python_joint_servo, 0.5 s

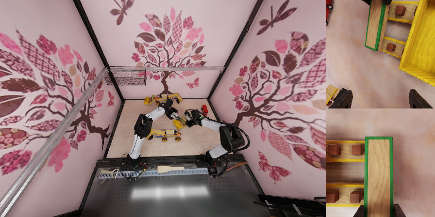R joints 15 91 49 -20 -6 -12, 341 -195 49, 43 23 -87, 48 -88 0, 30. L joints -35 126 103 -33 23 100, 411 -71 100, 19 -61 -77, -53 59 -61, 65. Camera -140 80 871, 64 -3 -77, -4 -100 0
right.servo_j([0.261, 1.582, 0.847, -0.343, -0.109, -0.210])
right.gripper.move(0.030)
left.servo_j([-0.609, 2.191, 1.806, -0.579, 0.404, 1.747])
left.gripper.move(0.065)

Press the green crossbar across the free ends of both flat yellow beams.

right.servo_j([0.259, 1.576, 0.843, -0.321, -0.106, -0.204])
right.gripper.move(0.000)
left.gripper.move(0.064)
